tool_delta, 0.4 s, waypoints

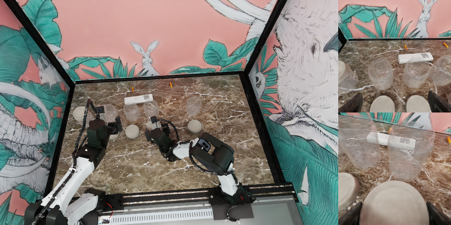R -99 929 442, -37 45 81, 91 0 42, 82. L -302 790 422, -6 43 90, 100 -1 8, 89. Camera 992, -2 87 49, 100 2 0

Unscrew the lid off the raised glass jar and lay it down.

R472489524494499503483 L468468490492487510501
